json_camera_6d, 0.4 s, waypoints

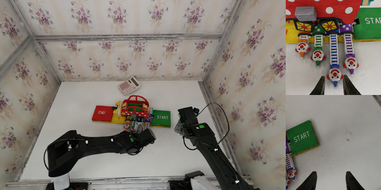R 217 179 803, 12 16 98, 88 44 -18, 50. L -25 224 864, 8 -4 100, 99 10 -8, 30. Camera 878, 1 -65 -76
{"right": {"position": [0.217, 0.179, 0.803], "rotation": [0.464, -0.881, 0.089, 0.878, 0.444, -0.180], "gripper": 0.050}, "left": {"position": [-0.025, 0.224, 0.864], "rotation": [0.102, -0.994, -0.044, 0.991, 0.105, -0.077], "gripper": 0.030}}

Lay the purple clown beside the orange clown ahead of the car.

{"right": {"position": [0.241, 0.180, 0.790], "rotation": [0.458, -0.872, 0.174, 0.888, 0.438, -0.139], "gripper": 0.050}, "left": {"position": [0.011, 0.219, 0.876], "rotation": [0.075, -0.986, -0.147, 0.995, 0.083, -0.050], "gripper": 0.030}}
